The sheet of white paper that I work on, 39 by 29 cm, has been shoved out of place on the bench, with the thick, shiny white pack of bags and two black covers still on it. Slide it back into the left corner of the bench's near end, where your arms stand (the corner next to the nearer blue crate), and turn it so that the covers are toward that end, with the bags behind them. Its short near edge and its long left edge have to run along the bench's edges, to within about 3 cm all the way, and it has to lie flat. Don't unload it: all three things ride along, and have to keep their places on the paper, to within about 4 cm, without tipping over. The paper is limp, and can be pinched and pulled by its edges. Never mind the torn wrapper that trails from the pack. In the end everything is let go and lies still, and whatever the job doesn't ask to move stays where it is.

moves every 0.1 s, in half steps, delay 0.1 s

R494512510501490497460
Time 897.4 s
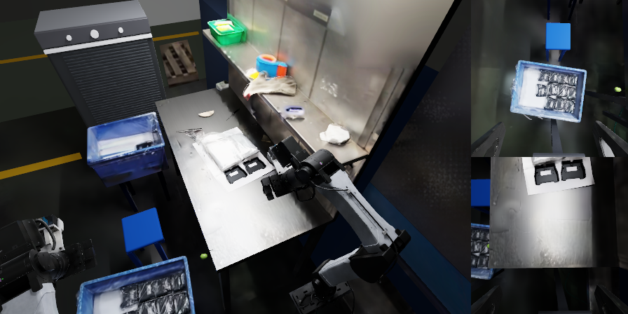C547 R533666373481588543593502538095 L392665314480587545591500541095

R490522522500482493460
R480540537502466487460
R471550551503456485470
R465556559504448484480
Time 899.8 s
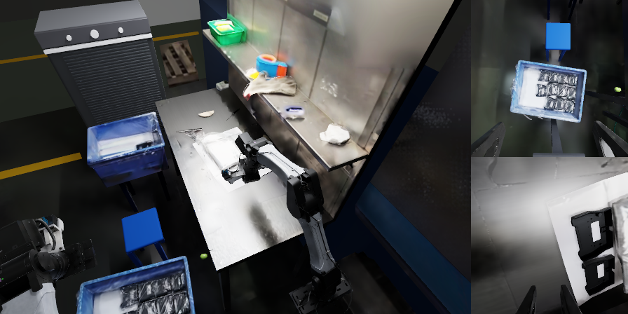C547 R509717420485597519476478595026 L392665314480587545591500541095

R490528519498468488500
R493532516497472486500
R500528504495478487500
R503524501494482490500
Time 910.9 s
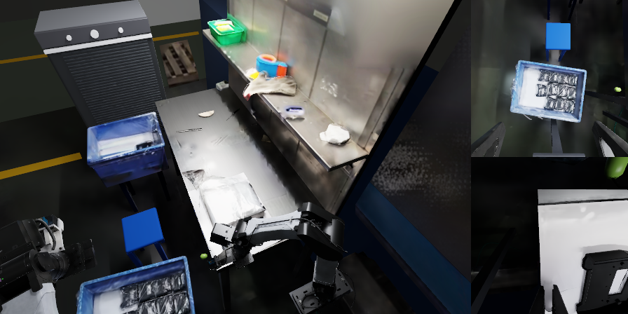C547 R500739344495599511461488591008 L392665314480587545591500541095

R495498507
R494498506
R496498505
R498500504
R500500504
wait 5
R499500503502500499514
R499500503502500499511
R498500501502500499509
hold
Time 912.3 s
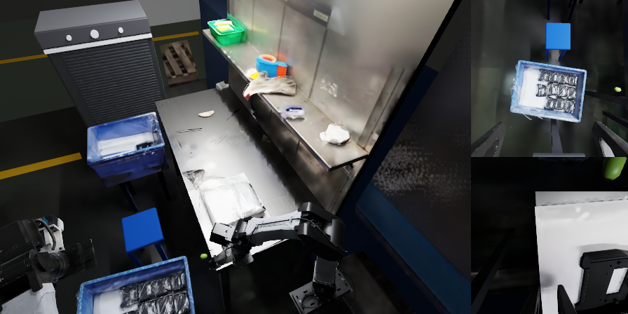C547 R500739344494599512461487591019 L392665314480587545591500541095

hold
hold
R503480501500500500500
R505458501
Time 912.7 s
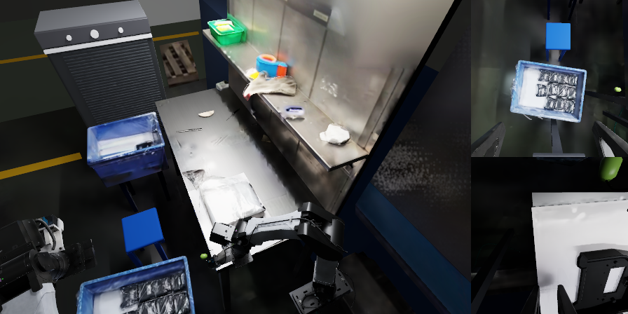C547 R499738344494599512462486591019 L392665314480587545591500541095

R513420515502500508500
R524390526503500514500
R540378542504500519500
R548382551505498518500
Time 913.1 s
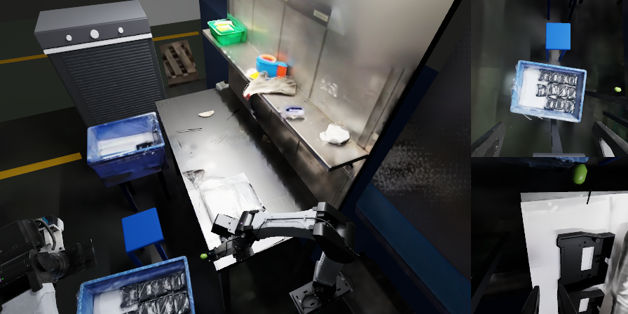C547 R500726348487598515465481592019 L392665314480587545591500541095

R552394551502494515500
R553402548502492515500
R549402546500490516500
R545398543501488518500
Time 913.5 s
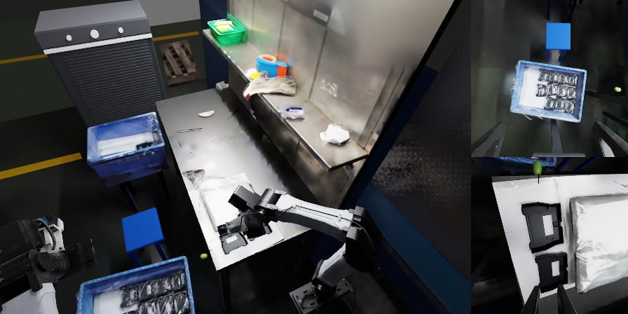C547 R507707360476595521472472592019 L392665314480587545591500541095

R535406533500486516500
R529416523499486514500
R517452502495486507500
R507482489495486503500
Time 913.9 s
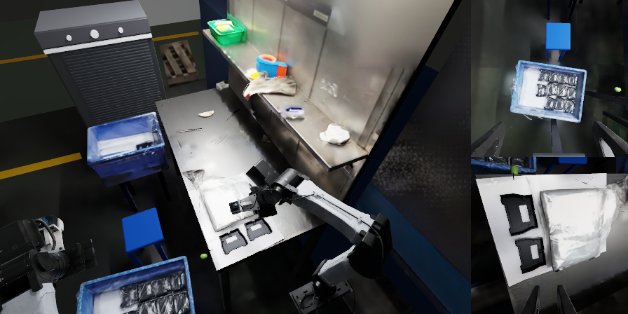C547 R513690369468591525476466591019 L392665314480587545591500541095

R501502481493488500500
R497504483494490501500
R496502489497492502500
R494502490497492502500
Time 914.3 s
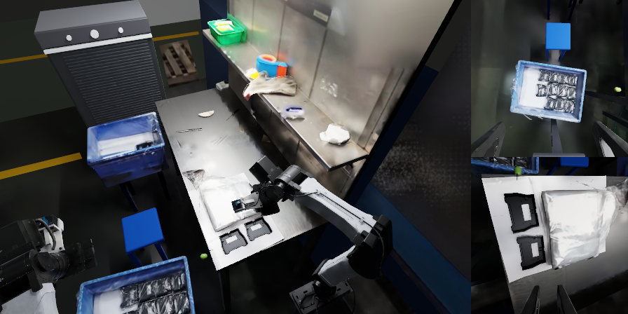C547 R514689368467592523473468591019 L392665314480587545591500541095

R496502493497494502500
R497502495
hold
hold
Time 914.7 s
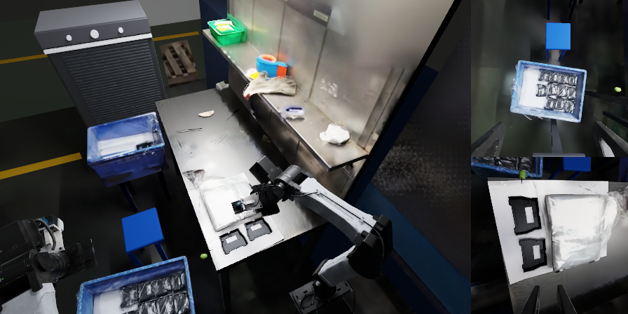C547 R514689367465592521471469590019 L392665314480587545591500541095

hold
hold
hold
hold
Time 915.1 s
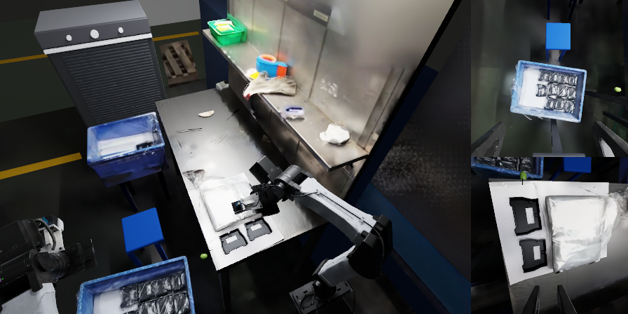C547 R514689367465592520470469590019 L392665314480587545591500541095

hold
hold
hold
hold
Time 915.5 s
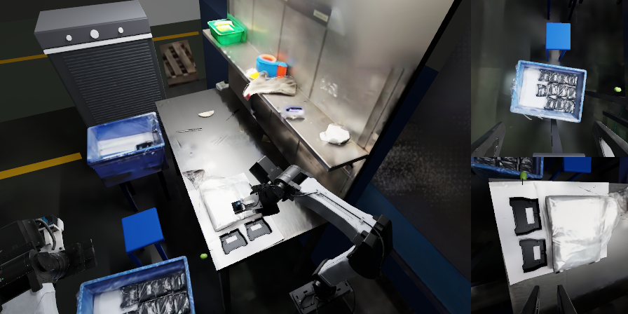C547 R514689367465592520470469590019 L392665314480587545591500541095

hold
hold
hold
hold
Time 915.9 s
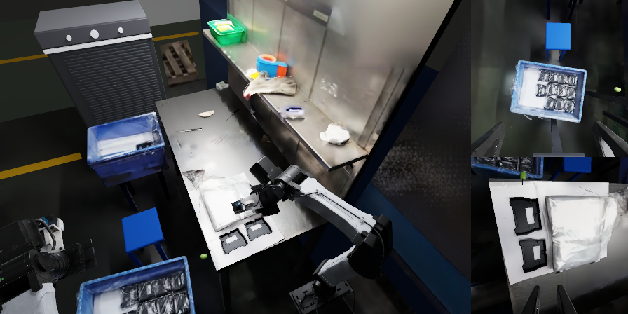C547 R514689367465592520470469590019 L392665314480587545591500541095

done
